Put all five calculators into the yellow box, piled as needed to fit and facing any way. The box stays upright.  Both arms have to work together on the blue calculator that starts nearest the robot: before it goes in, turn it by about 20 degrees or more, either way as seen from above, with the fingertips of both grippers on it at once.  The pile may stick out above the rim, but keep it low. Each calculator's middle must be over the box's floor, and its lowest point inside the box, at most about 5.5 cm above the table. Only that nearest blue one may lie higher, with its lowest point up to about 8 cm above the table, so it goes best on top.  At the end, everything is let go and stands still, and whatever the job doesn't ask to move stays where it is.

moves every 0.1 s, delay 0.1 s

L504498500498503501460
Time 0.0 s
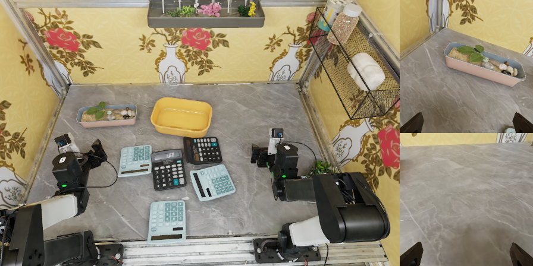C555 R564691368493547588600505506093 L401679358478532592593479529094

L509497501495507502460
L518493502492513503474
L525490505489519505493
L530491506486523506500
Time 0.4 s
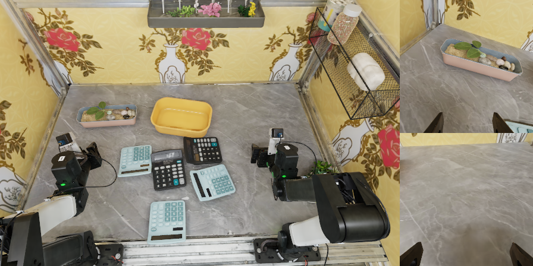C555 R564691368493547588600505506093 L403678358483536592595480525050

L534497504483525507500
L537503501481526507500
L537504498480526507500
L537503498481526506500
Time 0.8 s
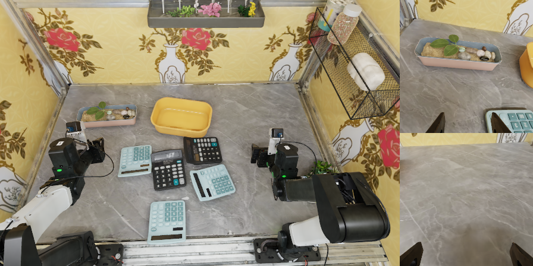C555 R564691368493547588600505506093 L411675361500547588599487507048

L536504497481526506500
L536507496481526506500
L535507495481526506500
L535504495482526506500
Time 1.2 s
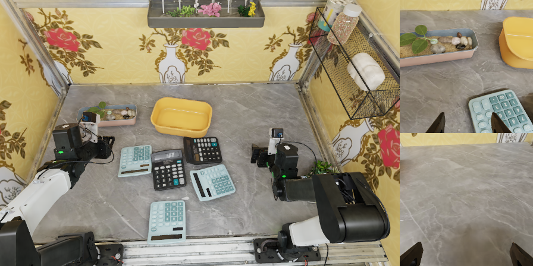C555 R564691368493547588600505506093 L421674363517561577599492485048

L535503495482526506500
L535503494483526506500
L534504493482526506500
L533504492482526506500
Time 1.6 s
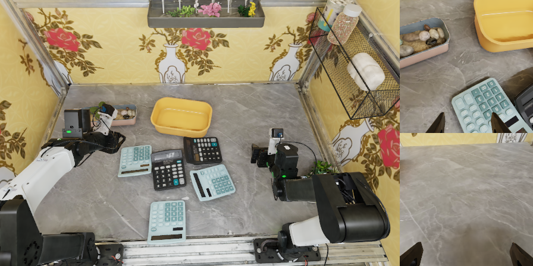C555 R564691368493547588600505506093 L431674365529574561593493464048

L532503491482526505500
L532504490482525505500
L532505488481525505500
L532505488481525505500
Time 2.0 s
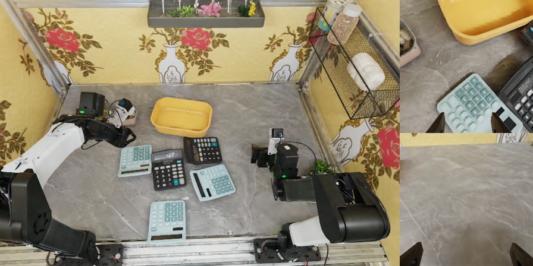C555 R564691368493547588600505506093 L440675367536584541583491445048

L531505487481525505500
L529506486480525504500
L528507484480525504500
L519506483484519503500
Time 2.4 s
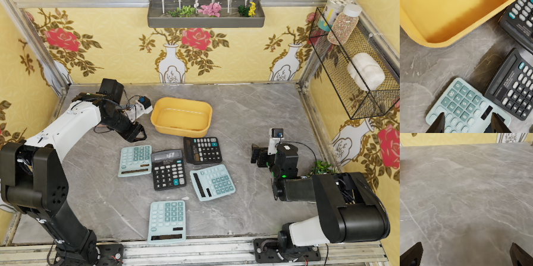C555 R564691368493547588600505506093 L450676369538591519569486429048

L517506481485517502500
L515505482485516502500
L517504487486516502500
L514505487488512501500
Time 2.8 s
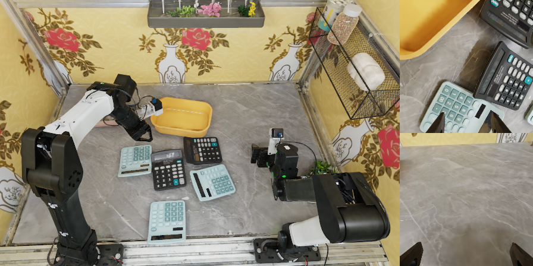C555 R564691368493547588600505506093 L456678369536593504557481420048

L510505484488510501500
L508504484489509501500
L509504488489510500500
L508505488490509500500
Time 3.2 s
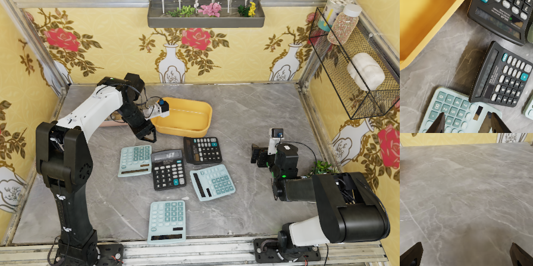C555 R564691368493547588600505506093 L459679368534594495550477417048

L507506487490508500500
L506506486490508501500
L506504487491507500500
L504503488492506500500
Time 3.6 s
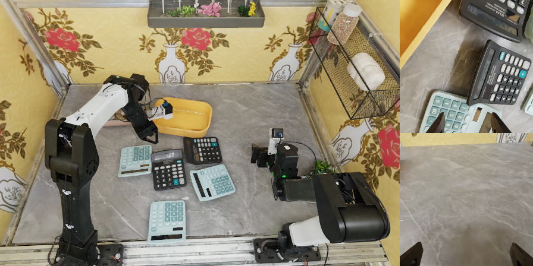C555 R564691368493547588600505506093 L461681368532594488545474415048

L502502488493504500500
L502500490494503500500
L502500491494503499500
L502500491494502499500
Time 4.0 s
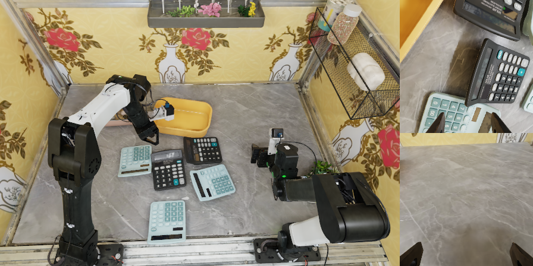C555 R564691368493547588600505506093 L461682367532594486543472414048

L502501491494502499500
L502501491494502499500
L502501491494502499500
L502501491494502499500
L502501491494502499500
L502501491494502499500
L502501492495501499500
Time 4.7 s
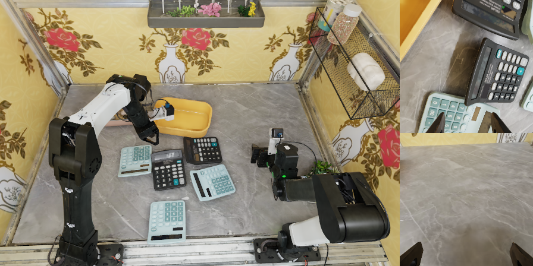C555 R564691368493547588600505506093 L461682367531594485543472414048

L503500493496501499500
L503499493496501499500
L503499493496501499500
L503499493496501499500
L503499494496501499500
L503499494496501499500
L503500494497501499500
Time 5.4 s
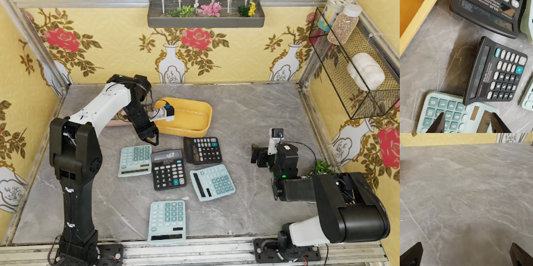C555 R564691368493547588600505506093 L461682366531594483542471414048

L502501494497501499500
L502501495497501499500
L502501495
L501501495
L501501495
L501501495
L502501495
L501501495
L501501496
L501500496
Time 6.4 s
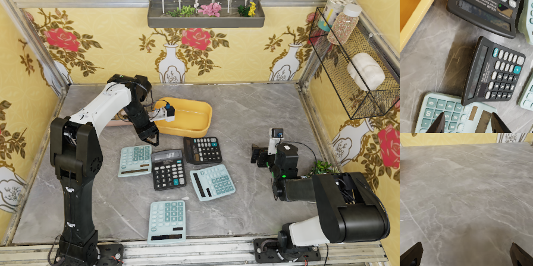C555 R564691368493547588600505506093 L461682366532593482542469414048

L501500497
L501500497
L501500497
L501500497
L501500498
L501500498
L501500498
L501500498
L501500498
L501500498
L501500498
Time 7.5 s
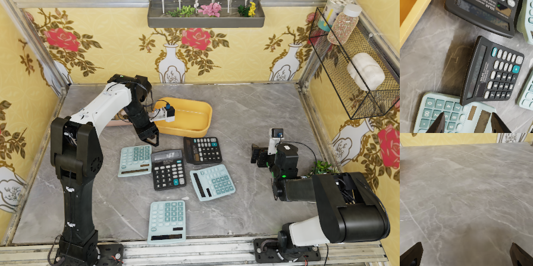C555 R564691368493547588600505506093 L461682365532593481542469415048

hold
L503512494
L506524490
L506523490
L507521493
L508515499504499498500
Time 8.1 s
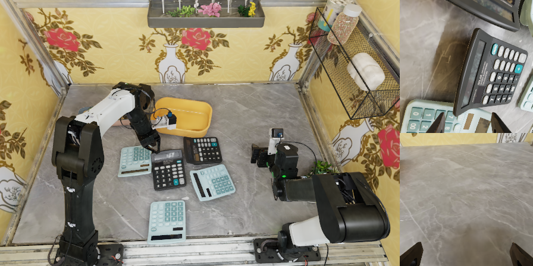C555 R564691368493547588600505506093 L462689361530592477540465415048

L507517497504498498500
L507510499504498498500
L507505501504498498500
L507502503505498498500
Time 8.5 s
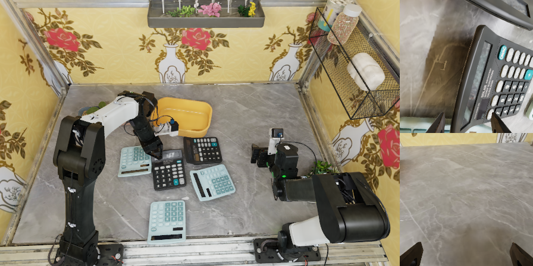C555 R564691368493547588600505506093 L464696360530592476540465415048

L505503501504498499500
L505504498503498499500
L504500500503498499500
L504500500503498499500
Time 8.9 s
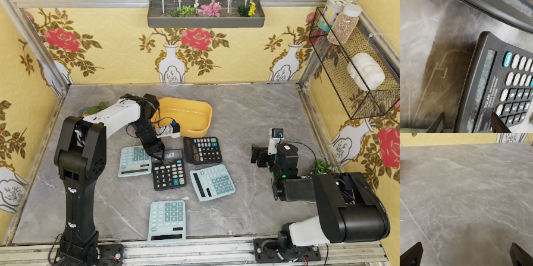C555 R564691368493547588600505506093 L465699360531593478540466415048

L503500500502498499500
L502500499
L502499499
L502500498
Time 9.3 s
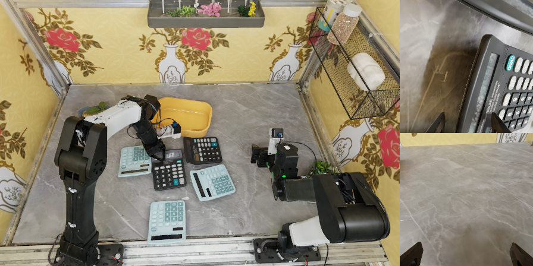C555 R564691368493547588600505506093 L466700360531593479540467414048

L502500498
L502499497
L502498498
L501498498
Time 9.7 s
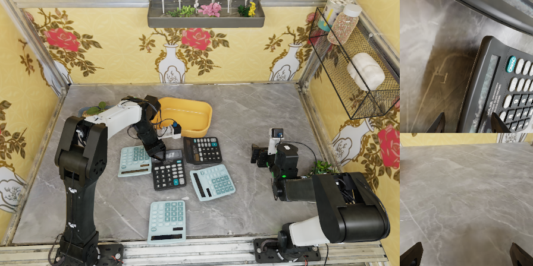C555 R564691368493547588600505506093 L466700360531593479540467414048

L501498498
L500498498
L500498498
L501498498
L501497498
L501497498
L501497498
L501497498
L501497498
L501497499
L501496500
L501494502
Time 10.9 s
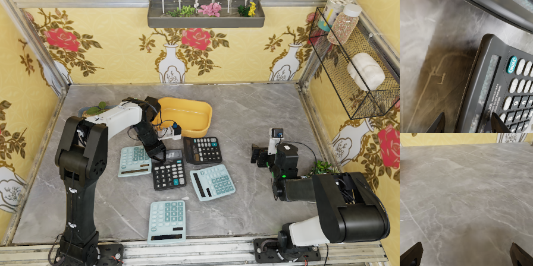C555 R564691368493547588600505506093 L466701359531593478541466415048

L500494502
L500489499
L499483496
L500486494
L502491492
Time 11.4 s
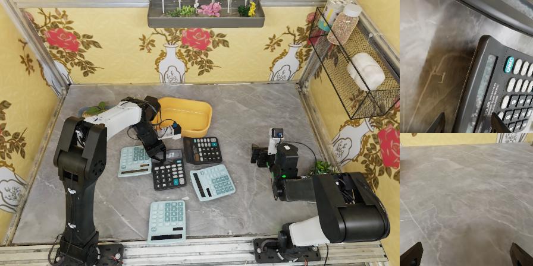C555 R564691368493547588600505506093 L466699359532593480541467415048

L502498491
L502502493
L502503496
L502501499
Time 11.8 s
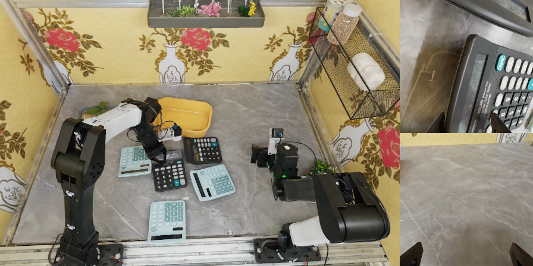C555 R564691368493547588600505506093 L467699356531593479541467415048

L502500501
L502498501
L501497501
L501497501
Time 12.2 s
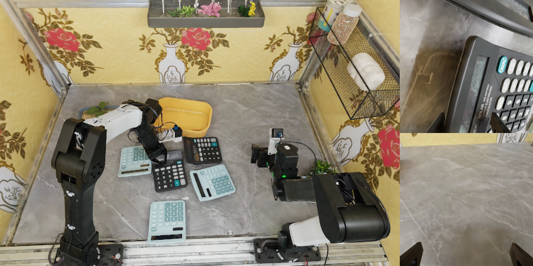C555 R564691368493547588600505506093 L467700356531593479541467415048

L500497501
L500497501
L500497501
L500497501
L500497501
L500497501
L500497501
L500498500
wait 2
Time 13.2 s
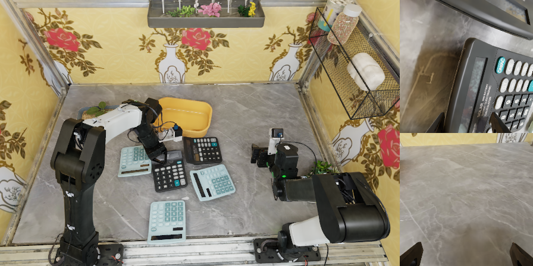C555 R564691368493547588600505506093 L467699356532593480541468415048

hold
hold
L500501500500500500460
L500501501500500500460
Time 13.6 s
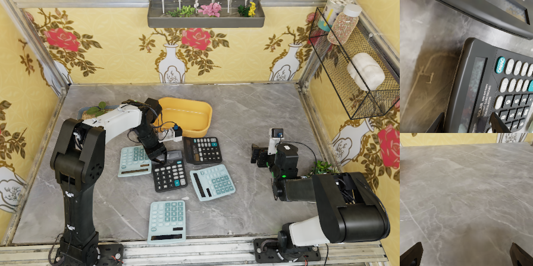C555 R564691368493547588600505506093 L467700356532593480541468415038

L500501500500500500473
L496509505502500504481
L494507507503499505482
L494503507503498504482
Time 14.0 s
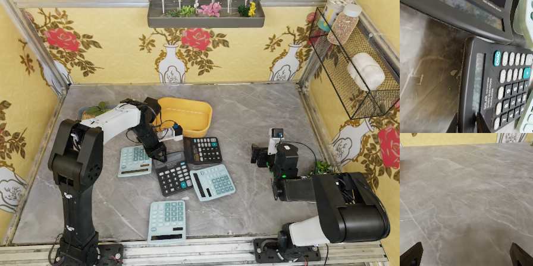C555 R564691368493547588600505506093 L469696354537590478540463416018

L493495507503495503483
L493487508503492502490
L493477510502488500490
L493470512502485499485
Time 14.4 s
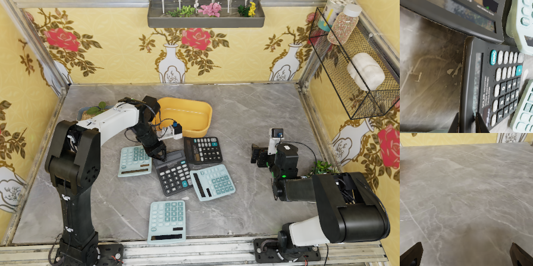C555 R564691368493547588600505506093 L470693353539589479542462418015

L491460518502481497487
L491451523502478495489
L491444529502477493491
L490441531502476492494
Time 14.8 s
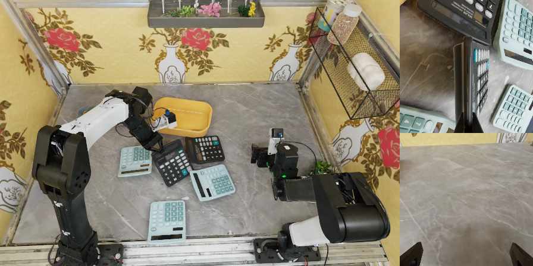C555 R564691368493547588600505506093 L468680356547587487554460426007

L492441532499476489494
L495441532498476487494
L495446537497477486494
L495453542496477486494
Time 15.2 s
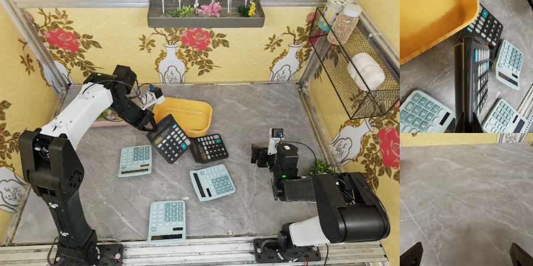C555 R564691368493547588600505506093 L464663368556583503567457439007

L497470545495479487494
L498487547494480488494
L500498541493484490494
L503504545495484489494
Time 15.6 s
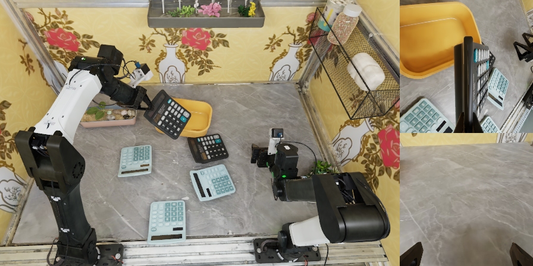C555 R564691368493547588600505506093 L461652380562577514573449455007

L505505547498484489494
L506507546500485490494
L505504539502489492494
L507504536504491492494
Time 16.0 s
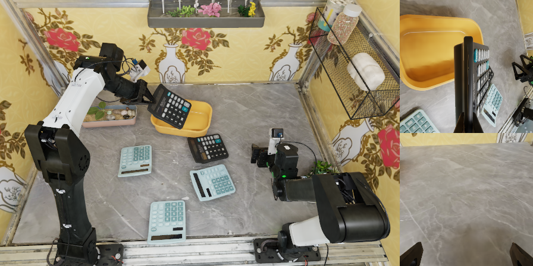C555 R564691368493547588600505506093 L462655389565573519575442469007

L507504533504492493494
L507505531504492493494
L507511527503493494494
L506513522502495495494
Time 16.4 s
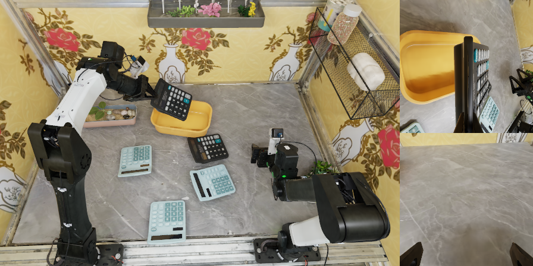C555 R564691368493547588600505506093 L463655395566570527575439475007

L506512520502496496494
L506508520503497496494
L506510520503497496494
L506512519503497497494
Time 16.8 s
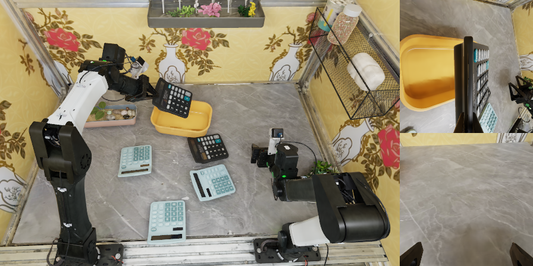C555 R564691368493547588600505506093 L463656398567568530574437479007

L506513517502498497494
L506511516503498497494
L506509515503499498494
L505508513503500498494
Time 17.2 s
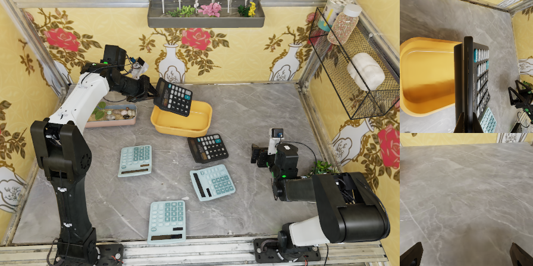C555 R564691368493547588600505506093 L463658399567567531574435482007

L505505513504500499494
L504505513504500499494
L504506512503500499494
L504506511503501499494
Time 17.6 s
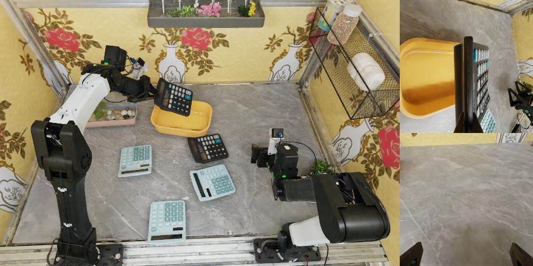C555 R564691368493547588600505506093 L464658400567567532574435482007

L504506511503501499494
L504506511503501499494
L504506511503501499494
L504506511503501499494
L504506511503501499494
L503505510503501499494
L503500508503501499494
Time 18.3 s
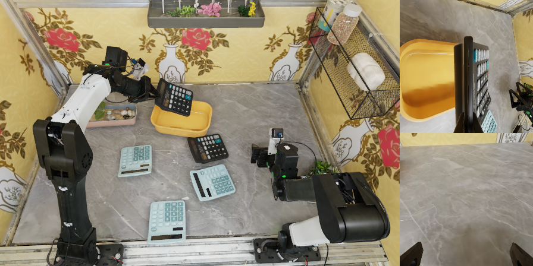C555 R564691368493547588600505506093 L464661401567567532574435482007

L502495505503501499494
L502492504503501499494
L502492503503501499494
L502492503503501499494
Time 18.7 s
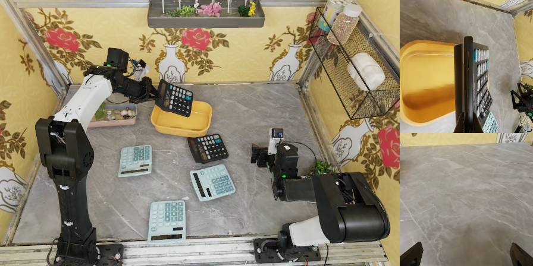C555 R564691368493547588600505506093 L464662402567567532573435482007

L502493503503500500494
L502493503503500500494
L501493503503500500494
L500494503
L500494503
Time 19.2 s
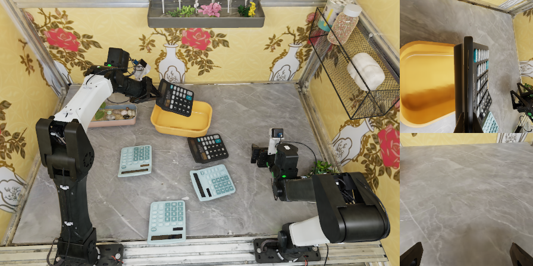C555 R564691368493547588600505506093 L465662402568567532573435481007

L499494503
L500494502
L499494502
L503498502501499499494
L508503501499499499494
L510508499493496498494
L510514498487494497494
L506514499488495498494
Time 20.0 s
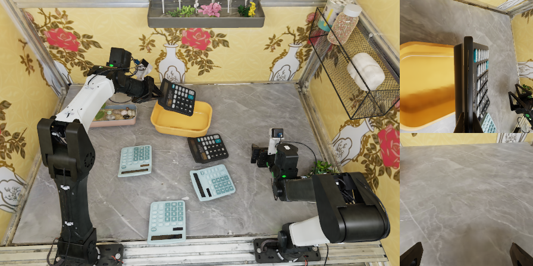C555 R564691368493547588600505506093 L467662402568566531573433483007

L503512500487494498494
L502506499488494498494
L503502498488494497494
L503501497490496497494
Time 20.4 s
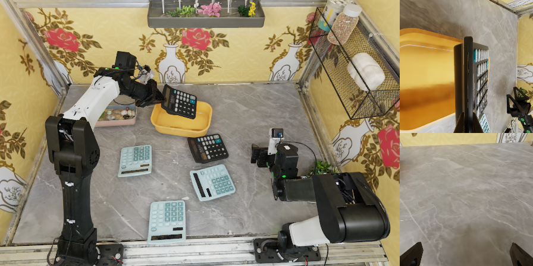C555 R564691368493547588600505506093 L468668402568568527572430496007

L503503496490496497494
L503505496489496497494
L503504496490496498494
L502503497492497498494
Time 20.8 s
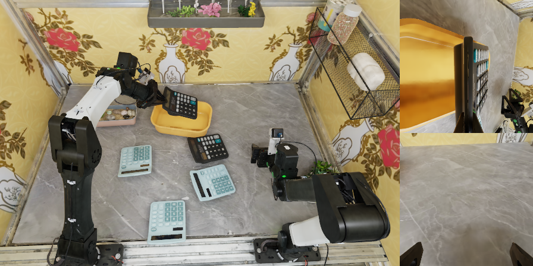C555 R564691368493547588600505506093 L469669402569569524570429505007

L502501496493498499494
L501499497495499499494
L501498497496499499494
L500498497497499499494
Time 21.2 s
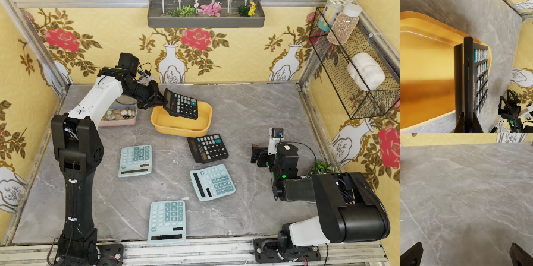C555 R564691368493547588600505506093 L470671402569569522569428510007

L500497497
L500498497
L500498497
L500498497
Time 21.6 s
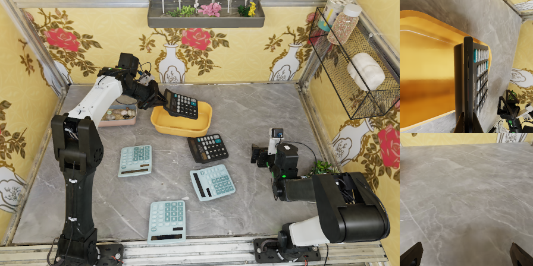C555 R564691368493547588600505506093 L470671402569569522569428511007

L500498497
L500498497
L500498497
L500498497
L500498497
L500498497
L500498498
L500497499
L500497499
L500509499
L500519499
L500531499
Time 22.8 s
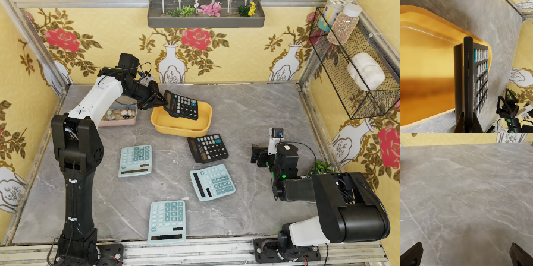C555 R564691368493547588600505506093 L470672401569569521568428512007

L500532501
L501524504503500500494
L501515507505500499494
L501514506504500499494
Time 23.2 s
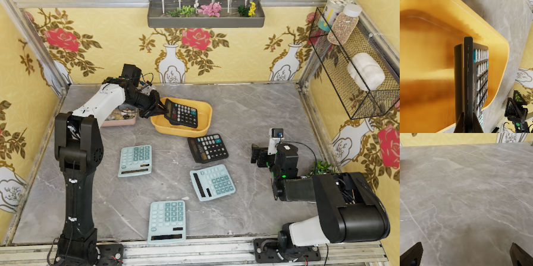C555 R564691368493547588600505506093 L470682400569570519568428514007

L501516504
L500516503
L500516502
L500515501
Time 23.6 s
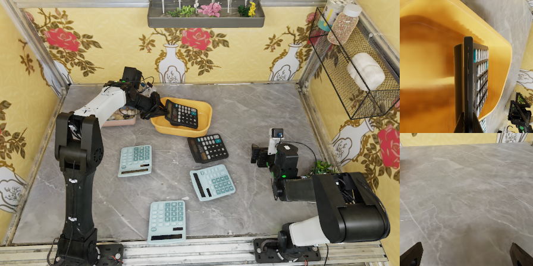C555 R564691368493547588600505506093 L470685401569569521568428512007

L500515501
L500515501
L500514501
L500514500
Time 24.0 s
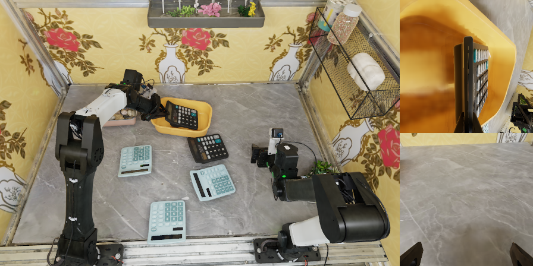C555 R564691368493547588600505506093 L470687401570569521568428512007

L500512500
L500510500
L500509500
L500508500
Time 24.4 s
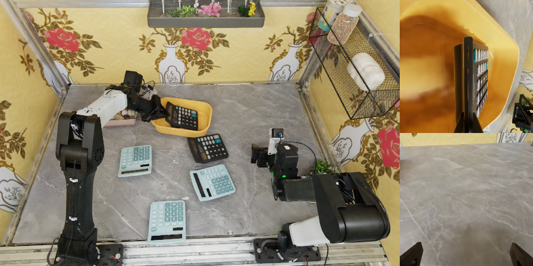C555 R564691368493547588600505506093 L470688401570569521568428512007

L499508499
L499509499
L499509499
L500508499
L499508499
L499508499
L499508499
L499508499
L499508499
L499507499
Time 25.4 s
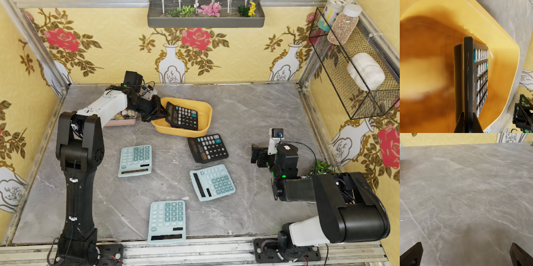C555 R564691368493547588600505506093 L470689401570569521568428512007

L499505500
L499504500
L499503500
L499503500
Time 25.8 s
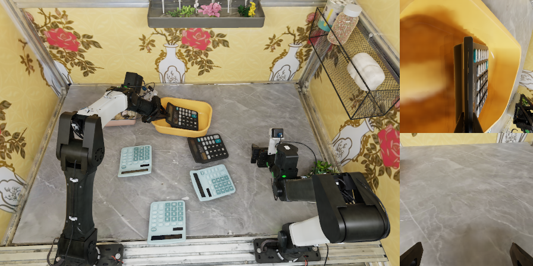C555 R564691368493547588600505506093 L470690401570568521567427511007

L498503499
L498503499
L498503499
L498503499
L498503499
L498503499
L498503499
L499502499499500502528
L500501499499500502528
L499497499499500502520
